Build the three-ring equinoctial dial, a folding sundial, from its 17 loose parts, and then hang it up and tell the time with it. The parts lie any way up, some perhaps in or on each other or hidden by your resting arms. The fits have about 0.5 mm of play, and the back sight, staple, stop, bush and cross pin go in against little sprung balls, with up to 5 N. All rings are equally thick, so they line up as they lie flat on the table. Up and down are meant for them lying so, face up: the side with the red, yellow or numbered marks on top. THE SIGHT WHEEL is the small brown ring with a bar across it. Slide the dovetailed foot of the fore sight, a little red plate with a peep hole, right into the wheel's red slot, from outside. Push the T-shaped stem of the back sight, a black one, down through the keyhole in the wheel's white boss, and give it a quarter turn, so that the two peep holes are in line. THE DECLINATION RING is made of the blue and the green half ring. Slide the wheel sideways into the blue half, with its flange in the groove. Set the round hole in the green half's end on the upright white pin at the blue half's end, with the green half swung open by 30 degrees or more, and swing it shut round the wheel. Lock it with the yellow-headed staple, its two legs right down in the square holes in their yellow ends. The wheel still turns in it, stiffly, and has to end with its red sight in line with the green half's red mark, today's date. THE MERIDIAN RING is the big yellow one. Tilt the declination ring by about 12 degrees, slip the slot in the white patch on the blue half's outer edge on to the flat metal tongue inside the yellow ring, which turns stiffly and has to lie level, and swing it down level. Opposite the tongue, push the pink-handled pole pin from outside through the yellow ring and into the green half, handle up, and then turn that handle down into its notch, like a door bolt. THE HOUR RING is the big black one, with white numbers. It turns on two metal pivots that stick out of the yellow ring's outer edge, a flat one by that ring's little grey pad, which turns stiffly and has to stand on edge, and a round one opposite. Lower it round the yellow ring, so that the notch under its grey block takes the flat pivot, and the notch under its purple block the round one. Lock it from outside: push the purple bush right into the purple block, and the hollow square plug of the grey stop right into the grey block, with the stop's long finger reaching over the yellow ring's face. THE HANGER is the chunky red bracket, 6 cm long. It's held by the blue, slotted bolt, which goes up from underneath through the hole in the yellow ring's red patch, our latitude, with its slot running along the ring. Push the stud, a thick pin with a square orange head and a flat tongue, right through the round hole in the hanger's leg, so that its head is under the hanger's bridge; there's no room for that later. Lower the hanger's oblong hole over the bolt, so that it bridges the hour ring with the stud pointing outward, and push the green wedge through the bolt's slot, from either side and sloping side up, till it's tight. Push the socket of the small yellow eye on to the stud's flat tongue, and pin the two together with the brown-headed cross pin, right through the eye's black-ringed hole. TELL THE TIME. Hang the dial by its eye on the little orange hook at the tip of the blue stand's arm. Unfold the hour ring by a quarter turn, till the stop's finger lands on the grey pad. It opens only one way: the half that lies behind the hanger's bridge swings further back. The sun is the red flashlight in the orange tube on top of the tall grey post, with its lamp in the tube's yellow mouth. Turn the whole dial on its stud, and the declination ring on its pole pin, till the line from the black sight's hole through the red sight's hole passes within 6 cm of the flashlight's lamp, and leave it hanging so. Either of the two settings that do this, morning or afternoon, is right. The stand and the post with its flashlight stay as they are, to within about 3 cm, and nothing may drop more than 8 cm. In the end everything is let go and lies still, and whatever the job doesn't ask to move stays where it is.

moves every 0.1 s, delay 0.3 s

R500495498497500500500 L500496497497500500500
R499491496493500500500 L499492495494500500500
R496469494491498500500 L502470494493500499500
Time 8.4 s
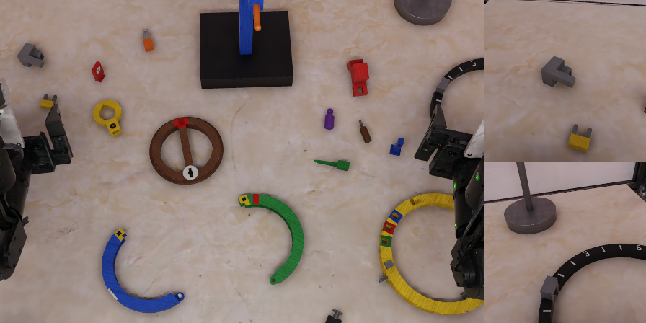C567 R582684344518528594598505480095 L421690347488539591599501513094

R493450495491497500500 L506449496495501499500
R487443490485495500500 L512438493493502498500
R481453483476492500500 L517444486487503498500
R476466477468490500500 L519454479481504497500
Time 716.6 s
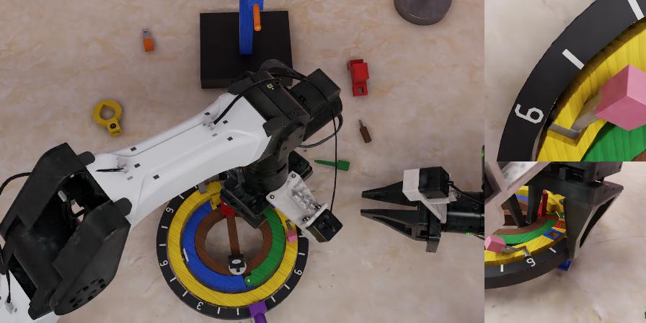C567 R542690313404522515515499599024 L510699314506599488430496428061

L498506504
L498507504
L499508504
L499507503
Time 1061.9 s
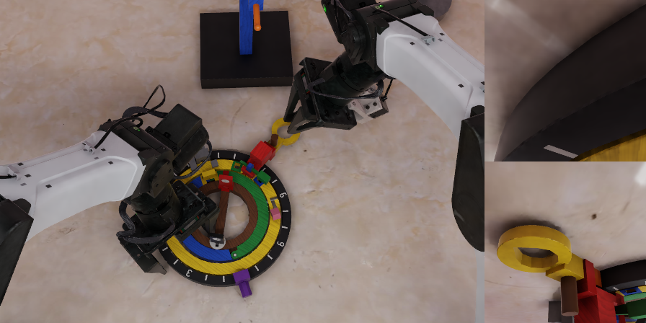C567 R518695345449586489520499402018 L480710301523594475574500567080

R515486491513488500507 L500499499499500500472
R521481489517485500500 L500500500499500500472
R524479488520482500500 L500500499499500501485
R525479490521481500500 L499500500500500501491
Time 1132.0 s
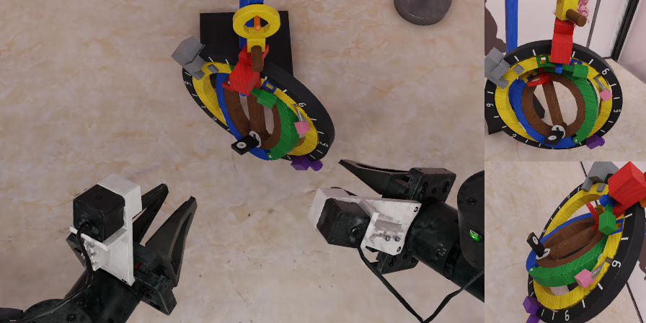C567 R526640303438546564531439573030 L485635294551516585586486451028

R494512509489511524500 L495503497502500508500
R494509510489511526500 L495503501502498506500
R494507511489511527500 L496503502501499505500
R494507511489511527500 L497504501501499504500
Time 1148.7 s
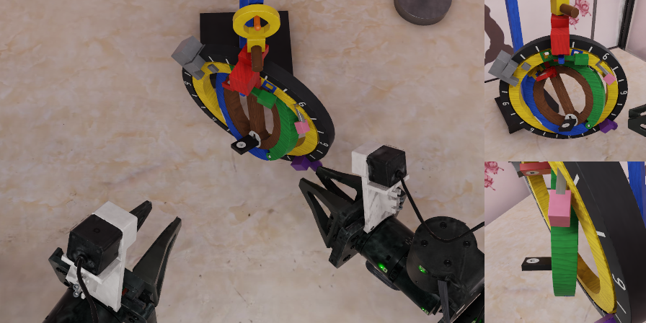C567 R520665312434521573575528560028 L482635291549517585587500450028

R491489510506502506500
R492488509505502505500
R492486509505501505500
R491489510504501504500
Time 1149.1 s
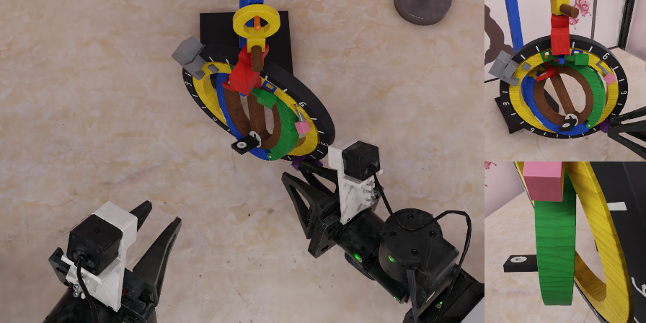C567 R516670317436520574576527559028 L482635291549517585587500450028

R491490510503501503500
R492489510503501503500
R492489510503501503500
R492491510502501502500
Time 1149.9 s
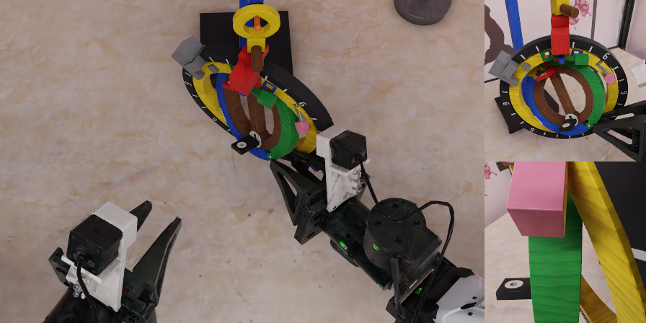C567 R513670321436517575576528559028 L482635291549517585587500450028

R498493504
R498493503
R497494503
R498495503
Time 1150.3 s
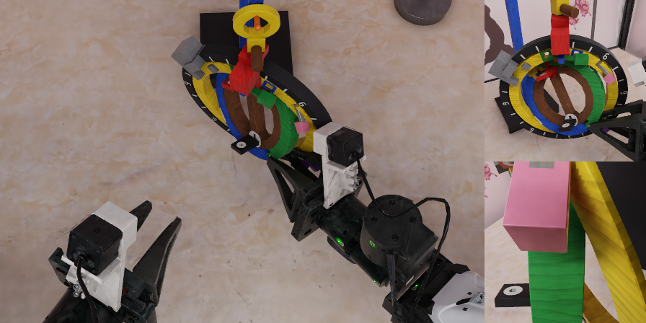C567 R512670322436516575576528559028 L482635291549517585587500450028

R499497502
hold
hold
hold
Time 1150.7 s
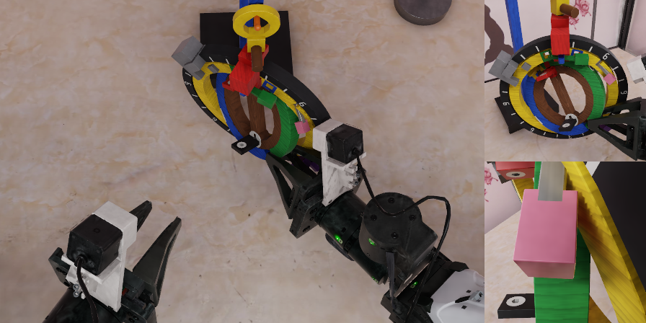C567 R512668322436515575576528559028 L482635291549517585587500450028

hold
R500500500500500500480
R500500500500500500480
R500500500500500500490
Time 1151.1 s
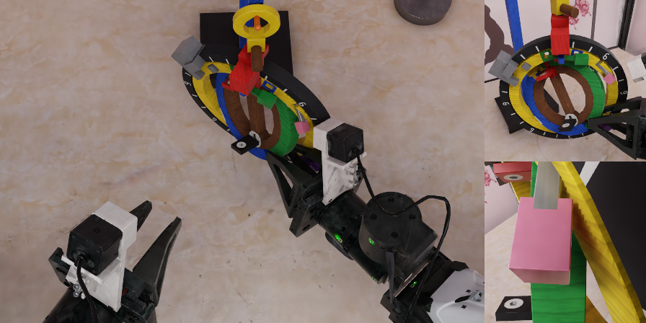C567 R512668323436515576576528559028 L482635291549517585587500450028

R500500500500500500492
R500500500500500500492
R500500500500500500492
hold
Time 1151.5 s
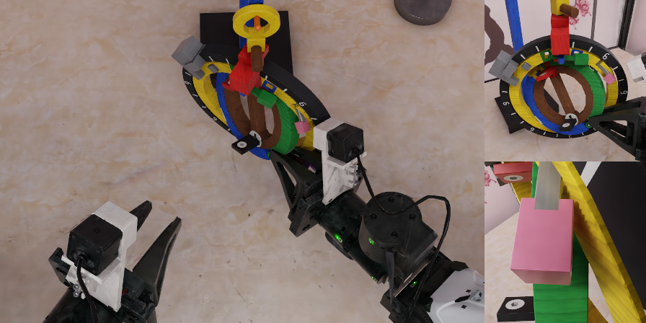C567 R512668323436515576576528559016 L482635291549517585587500450028

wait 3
R499502499496500502490
R499504498493501503490
R498503497490502504490
R499503497488503504490
R500502497487503503490
R502502497487503503490
R502502497487503502490
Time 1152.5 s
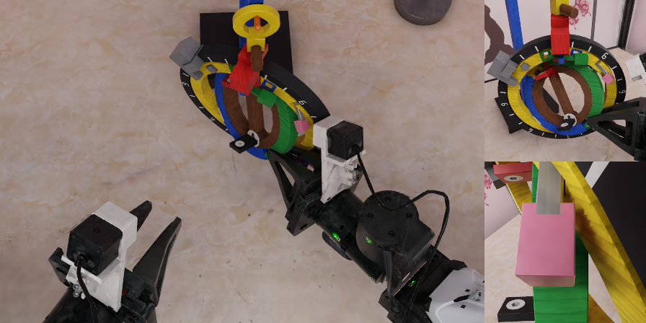C567 R511668323436516576576533557016 L482635291549517585587500450028

R501502496487503502490
R501502496487503502490
R501502496487503502490
R502501496487503501490
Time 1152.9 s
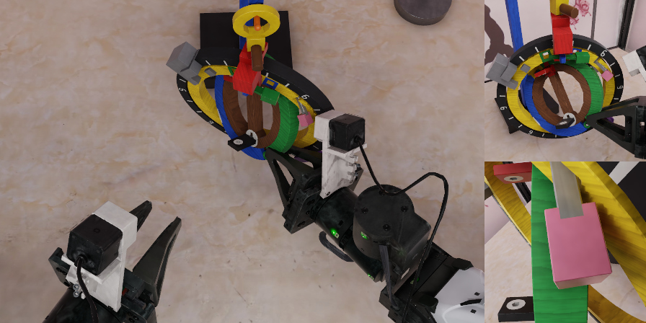C567 R510667322438521575575542551016 L482635291549517585587500450028

R502501496487504501490
R502501496486504501490
R502501496486503500490
R502501497487503500490
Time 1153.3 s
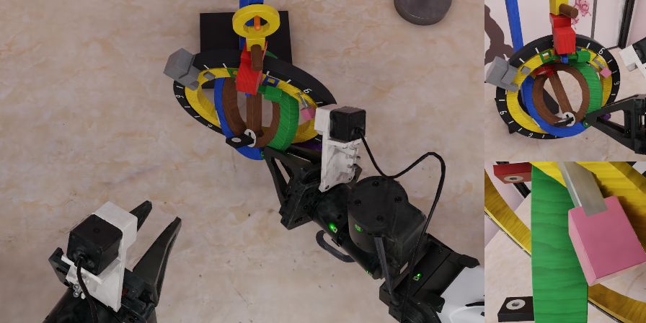C567 R510665322439527574575549544016 L482635291549517585587500450028

R502501496487503499490
R502500496487503499490
R503499496487503499490
R503499496488503499490
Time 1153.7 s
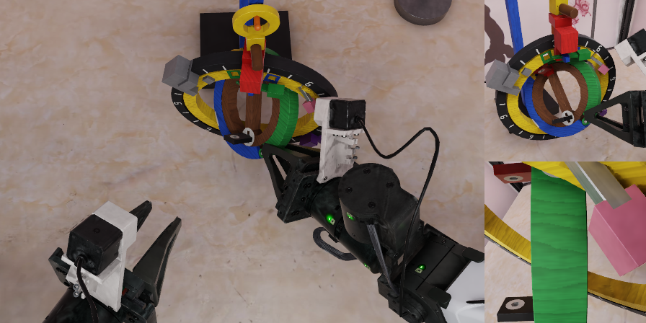C567 R509664322441534573575555536016 L482635291549517585587500450028

R503497497490502499490
R503499497492501499490
R503500496495501500490
R502501496497500500490
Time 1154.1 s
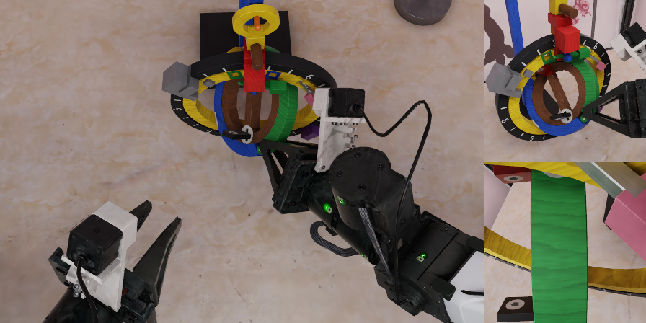C567 R509662322443541571576559527016 L482635291549517585587500450028

R503501496
R503501497
R503501497
R502501497
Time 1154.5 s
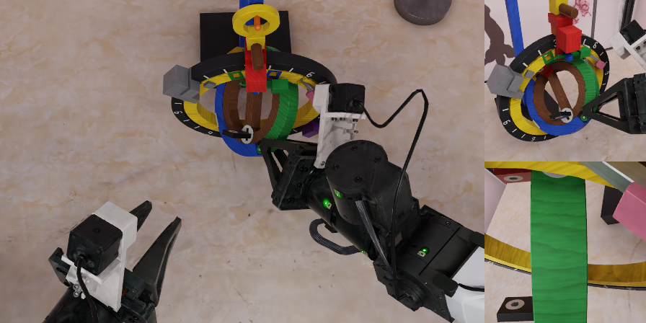C567 R509662322444544570576560524016 L482635291549517585587500450028

R501501498
R501501498
hold
hold
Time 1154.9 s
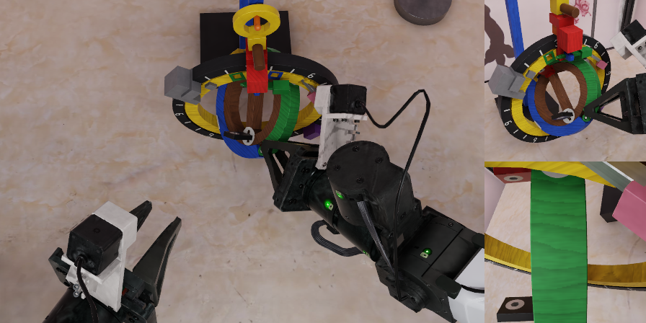C567 R509662322444545569576560524016 L482635291549517585587500450028

hold
hold
hold
L500496500504500497500
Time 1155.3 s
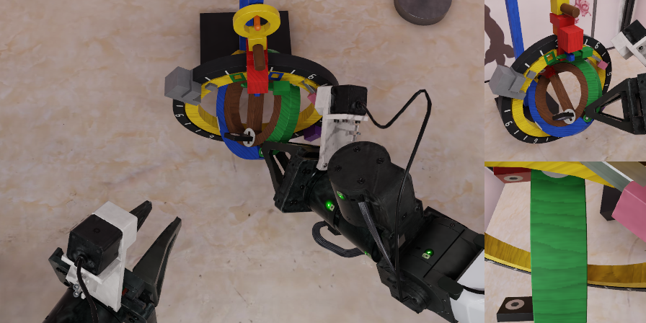C567 R509662321443545569576560524016 L482635291549517585587500450028

L501491501508500493500
L500490500513500491500
L499486500516500488500
L497485500517499488500
L497485500518499488500
L497485500515499490500
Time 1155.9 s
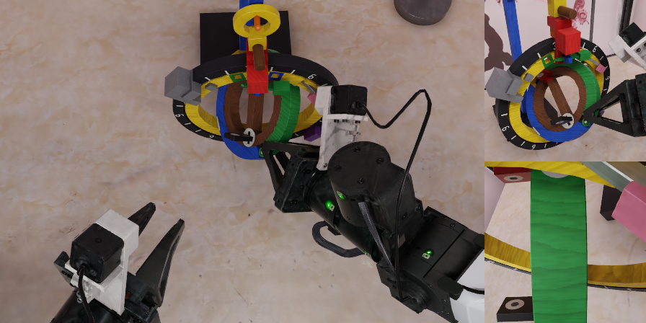C567 R509662321443545569576560524016 L482637291550510586586501449028

L497485500513499491500
L497483500509499492500
L498487500505500495500
L499489500503500497500
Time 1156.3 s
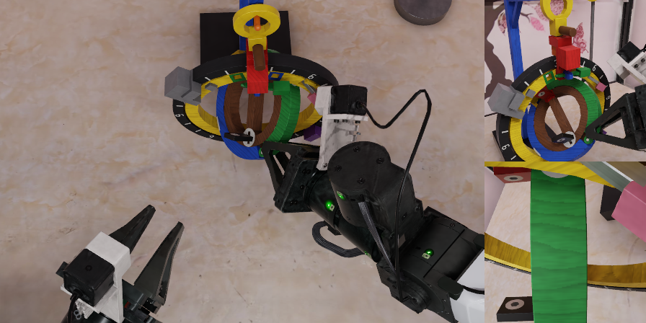C567 R509662321443545569576560524016 L482639291551495586586502449028

L499493500
L500495500
L500496500
L501497500
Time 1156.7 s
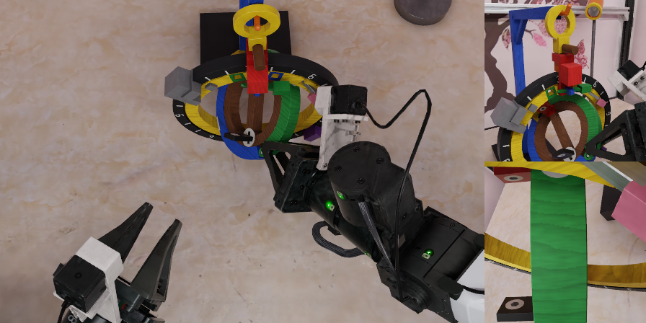C567 R509662321443545569576560524016 L482636291550488586587500450028

L501498500
L501497500
L501498500
L501498500
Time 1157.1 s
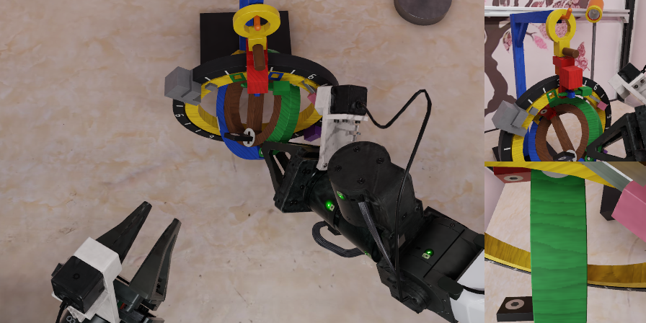C567 R509662321443545569576560524016 L482635291549486586587500450028

L500498500
L500498500
R499500499
R497499497
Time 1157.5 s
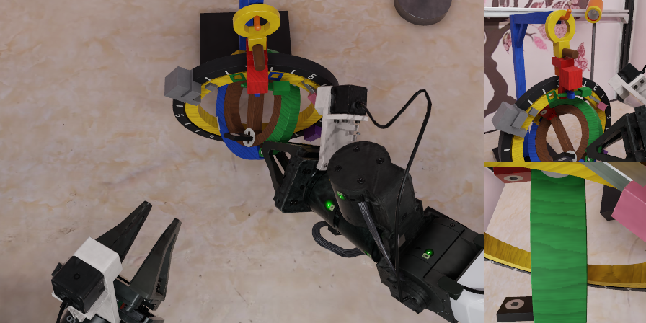C567 R509662321443545569576560524016 L482635291550486586587501450028

R498499498500500500514
R498499498500500500509
R499499500500500500507
R499496501
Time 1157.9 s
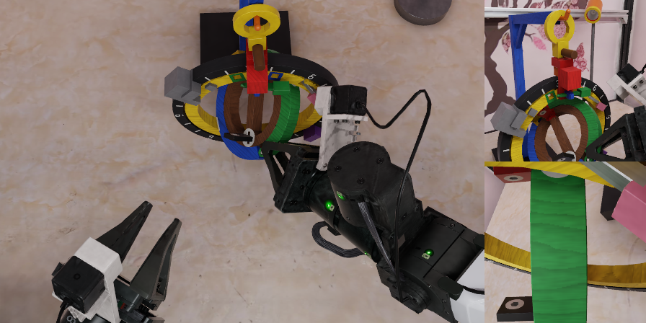C567 R509662321443545569576560524016 L482635291550486586587501450028

R498495501
R498494501
R498494501
R498494501502500501511
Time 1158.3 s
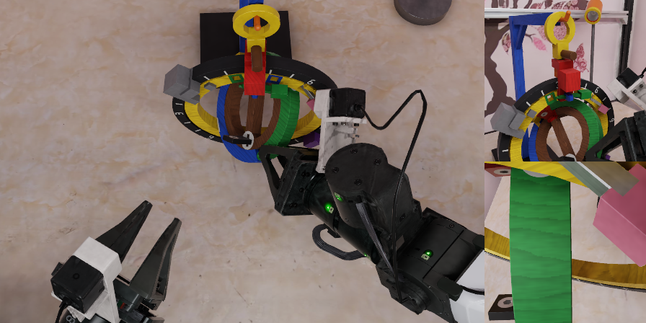C567 R509663320444547568577560522025 L482635291550486586587501450028

R498494501502500501511
R498494501502500501507
R499494502
R499494502
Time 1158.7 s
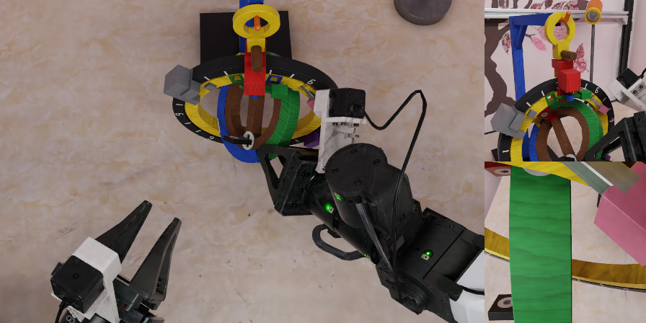C567 R509663320444547568577560523033 L482635291550486586587500450028

R499495502
R499496502
R500497501
R502498498
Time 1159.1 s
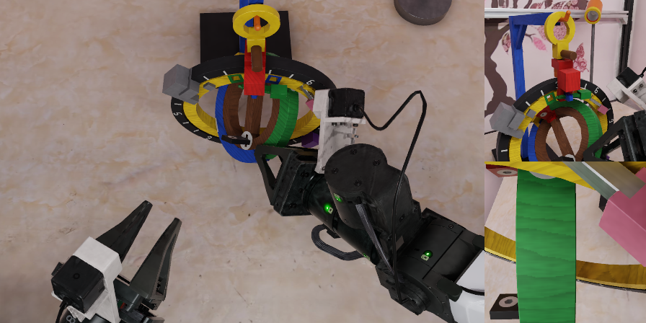C567 R509663320443547568577560523036 L482635291550486586587501450028

R505498495
R507498493
R508500491498500498500
R511506489497500496500
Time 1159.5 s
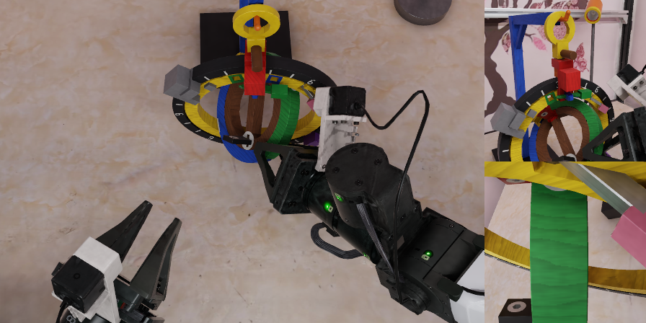C567 R509661321443545569576560524036 L482635291550486586587501450028

R513509486496500495500
R515507484496501496500
R516507483496501496500
R515510485495501495500
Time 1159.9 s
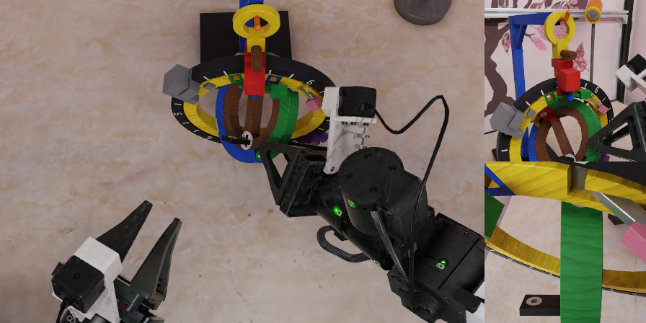C567 R510657319442542570575561525036 L482635291550486586587501450028

R514515487494501495500
R511519491494501495500
R511515489495500496500
R513511486496500496500
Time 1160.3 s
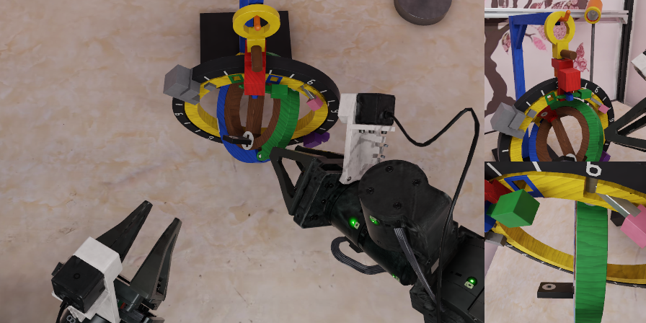C567 R513652315442540571574562526036 L482635291550486586587501450028

R511512488496500496500
R508516491495500496500
R505521496494501495500
R504523497494501495500
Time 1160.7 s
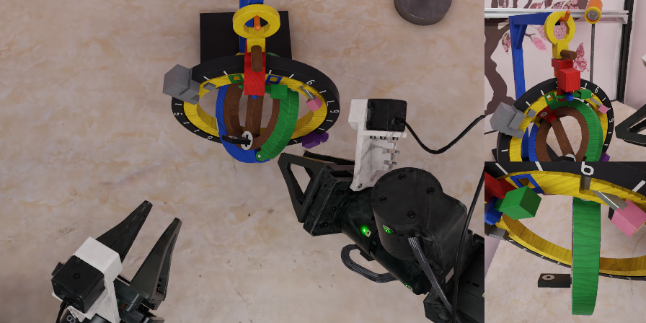C567 R515650312441540571574562527036 L482635291550486586587501450028

R504521497494500495500
R503520497495500495500
R503519498495500496500
R502514498496500497500
